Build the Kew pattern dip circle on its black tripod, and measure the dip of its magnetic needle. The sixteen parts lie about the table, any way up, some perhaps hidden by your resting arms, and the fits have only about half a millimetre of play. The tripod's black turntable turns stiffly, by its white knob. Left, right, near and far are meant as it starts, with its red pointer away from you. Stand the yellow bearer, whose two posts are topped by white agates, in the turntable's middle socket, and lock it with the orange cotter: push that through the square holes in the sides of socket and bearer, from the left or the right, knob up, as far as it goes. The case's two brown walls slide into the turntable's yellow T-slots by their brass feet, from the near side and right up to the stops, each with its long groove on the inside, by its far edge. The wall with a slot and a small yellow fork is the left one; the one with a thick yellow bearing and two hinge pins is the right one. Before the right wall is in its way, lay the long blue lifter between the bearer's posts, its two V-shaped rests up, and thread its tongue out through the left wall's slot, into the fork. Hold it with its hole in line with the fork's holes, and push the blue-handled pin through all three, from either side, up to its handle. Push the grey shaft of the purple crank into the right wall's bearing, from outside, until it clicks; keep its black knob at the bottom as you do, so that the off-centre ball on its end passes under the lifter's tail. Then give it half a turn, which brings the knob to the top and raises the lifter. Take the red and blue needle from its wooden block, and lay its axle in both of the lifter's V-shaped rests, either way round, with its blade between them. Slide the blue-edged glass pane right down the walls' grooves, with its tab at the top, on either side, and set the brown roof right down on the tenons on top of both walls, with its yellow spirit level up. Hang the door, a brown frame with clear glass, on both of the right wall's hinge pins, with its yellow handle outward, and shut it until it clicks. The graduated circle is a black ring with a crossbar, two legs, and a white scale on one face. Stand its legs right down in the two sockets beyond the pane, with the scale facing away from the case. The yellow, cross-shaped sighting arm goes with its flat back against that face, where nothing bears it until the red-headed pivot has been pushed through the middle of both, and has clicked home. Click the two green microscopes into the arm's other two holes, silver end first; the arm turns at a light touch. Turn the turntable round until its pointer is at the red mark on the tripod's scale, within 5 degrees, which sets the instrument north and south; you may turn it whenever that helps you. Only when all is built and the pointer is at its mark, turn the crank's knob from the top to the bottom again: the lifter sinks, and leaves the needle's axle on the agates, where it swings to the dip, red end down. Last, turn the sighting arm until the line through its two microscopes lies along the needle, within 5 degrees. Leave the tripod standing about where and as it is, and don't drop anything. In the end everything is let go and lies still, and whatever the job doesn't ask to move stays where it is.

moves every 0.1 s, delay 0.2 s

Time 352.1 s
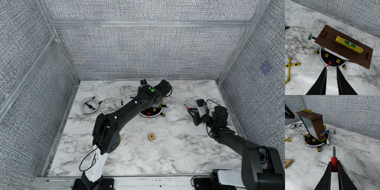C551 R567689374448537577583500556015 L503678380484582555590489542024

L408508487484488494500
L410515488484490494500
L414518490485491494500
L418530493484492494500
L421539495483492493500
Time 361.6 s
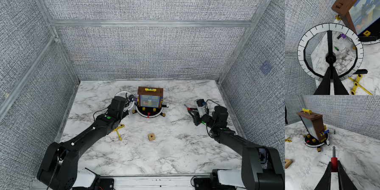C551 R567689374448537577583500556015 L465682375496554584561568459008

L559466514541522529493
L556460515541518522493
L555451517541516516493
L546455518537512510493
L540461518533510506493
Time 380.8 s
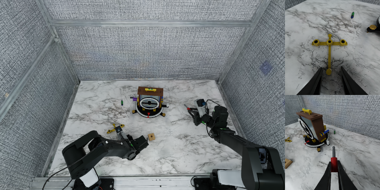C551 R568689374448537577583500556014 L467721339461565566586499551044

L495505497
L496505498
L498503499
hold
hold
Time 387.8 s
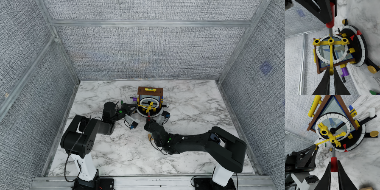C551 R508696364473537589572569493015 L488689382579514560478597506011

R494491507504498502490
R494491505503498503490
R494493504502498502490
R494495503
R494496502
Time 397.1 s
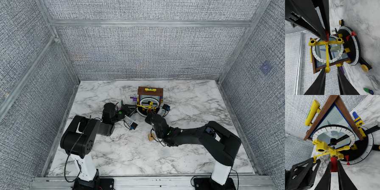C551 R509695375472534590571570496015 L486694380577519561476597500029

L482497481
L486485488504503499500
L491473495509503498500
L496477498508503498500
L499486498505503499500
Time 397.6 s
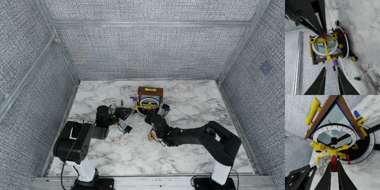C551 R508695375471534589571571496015 L478692376576520562476597498029

L501493498503503499500
L501495498503503499500
L500495498503502499500
L500495499502502500500
L500497499
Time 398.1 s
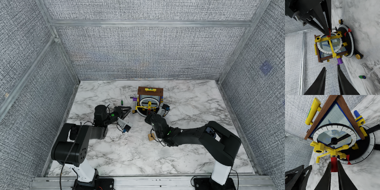C551 R508695375471534589571571496015 L478689375577516562477597503029

L500498499
hold
hold
hold
hold
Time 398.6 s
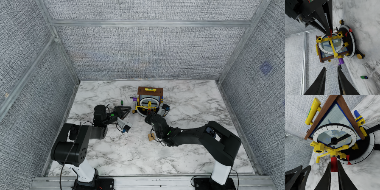C551 R508695375471534589571571496014 L478688375578515561477597505029

hold
hold
hold
hold
R498498499499502500490
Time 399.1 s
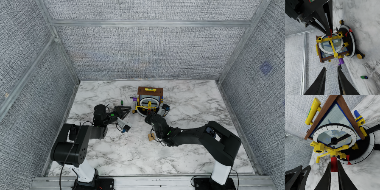C551 R508695375471534589571571496014 L478688375578516561477597505029

R495496499499503501490
R495497500498504501490
R496499501497504500490
R500503503497503499490
R504506505496502498490
R504507504497501498490
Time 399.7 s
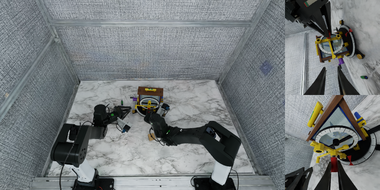C551 R507693376473534590570572495015 L478688375578516561477597505029

R502505503
R501504504
R500504504
R500504504
R499504503
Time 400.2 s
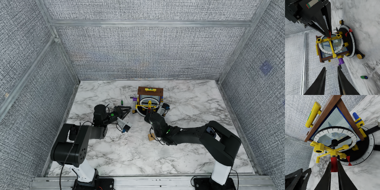C551 R508694376474535590570571493015 L478688375578516561477597505029

R498504503
R498504503
R498504502
R499504502
R500505500
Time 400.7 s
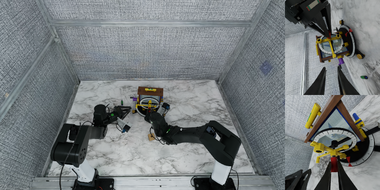C551 R508693377474535590570571493014 L478688375578516561477597505029

R500504500
R500502500
hold
hold
hold
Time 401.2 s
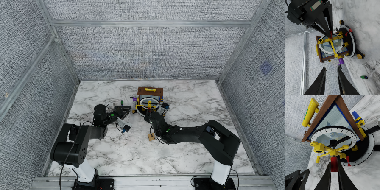C551 R508695377474537589571570492014 L478688375578516561477597505029

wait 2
R500500502
R500499502
R500499502
R499499502
R499500502
hold
R500500501
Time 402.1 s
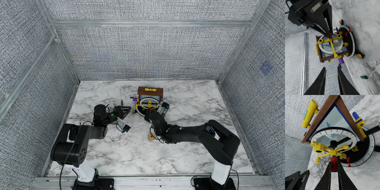C551 R508695378474537589571570492014 L478688375578516561477597505029

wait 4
R500500501
hold
R500499502
R500499502
R500499502
R500500502
R500500502
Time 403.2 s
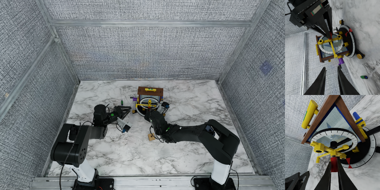C551 R508695379474537589571570492014 L478688375578516561477597505029

R500500502
hold
hold
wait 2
R501499505
R502497509501501500490
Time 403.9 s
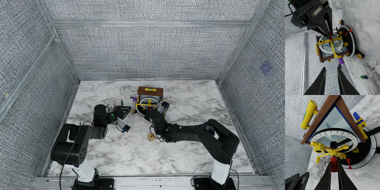C551 R508695379474537589571570492014 L478688375578516561477597505029

R502497510
R502497508
R502497506
R502496506
R503495507501501501490
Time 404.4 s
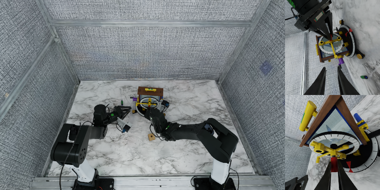C551 R508695381474537589571570492014 L478688375578516561477597505029

R504494508501502501490
R506492510502503502490
R509490511503505502490
R509489511504505502490
R510488510504506502490
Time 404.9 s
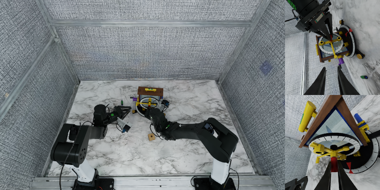C551 R509695382474537589571570492014 L478688375578516561477597505029

R508490508503505502490
R505493505503503502490
R502496502501501501490
R499500498500500500490
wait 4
R500499499500500500520 L502496505496497497500
R500500499500500500520 L503491510492494494500
R503495493501501501516 L501491514485490491509
R505490487501501502500 L498496514479487489509
R510488483 L496505515469482485505
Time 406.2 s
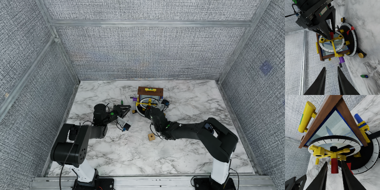C551 R509695383474537589571570492032 L477686377576515563479598502031

R512485479 L493512516461477481500
R519483478499498498500 L491516519458473477500
R525486477497495494500 L489517520456470475500
R538480481495490488512 L488527520455466474500
R546474485494484483512 L487537520454464474500
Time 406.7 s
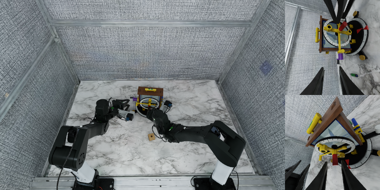C551 R512690378473536589571571493032 L475685384563523574502595468037

R554458502497478479507 L486539518457462473500
R553447512500472475500 L484541517459460473500
R547463527500464469500 L483540515463458473500
R541480537499458465500 L483536514466456473500
R533505548501454463500 L483535513471454473500
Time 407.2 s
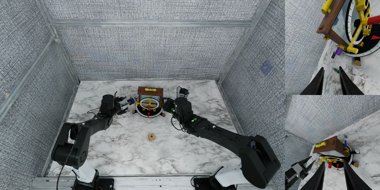C551 R534669382468538587582557505043 L471691391540542581550565442037

R524525555502451463500 L482535512474453473500
R506544557505451469500 L483536510478455476500
R493549557508452475500 L484535508482458478500
R471551548512457483500 L487531506486463482500
R457548541514462489500 L488529504489467485500
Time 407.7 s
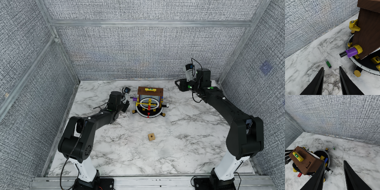C551 R552668413453550573588519544043 L467698396514557581590527466037

R455543527512471494500 L490526503492472488500
R459536522511478497500 L492525502493476491500
R464526515509484499500 L493524501494480493500
R469521512507488500500 L495523500495483495500
R474517508505490501500 L494522500496486496500
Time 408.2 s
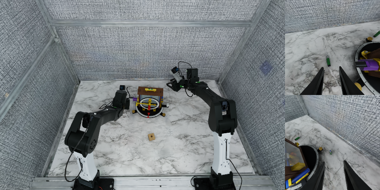C551 R542690430437551559568501573043 L465704399497563578600507499037

R476516506503492502500 L494521500497488497500
R480516504502493502500 L494520497496491498500
R483516502501494502500 L495518494496494499500
R487518497497495502500 L497515494496497501500
R491521493494496501500 L497515494496498502500
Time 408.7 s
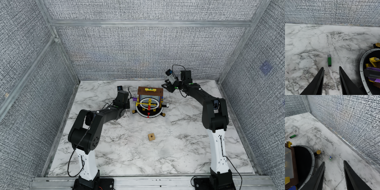C551 R535697434433548557563495578043 L464707400490564576599500513037

R492516493494496501500 L497515494496498502500
R493512492495496502500 L497515494496499502500
R493509492495496502500 L498515494496499503500
R493509492495496502500 L498515494496499503500
R493509492495496502500 L498515494496499503500
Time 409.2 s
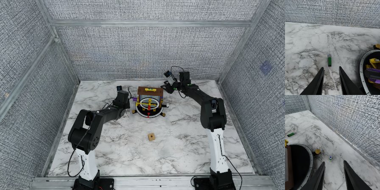C551 R534700435433549556562496578043 L463707400490564576599498515037

R493509492495497502500 L499514494496500502500
R494509493496497501500 L500512494496500501500
R495507494497498501500 L500507496
R497505496 L500503498
R499502498
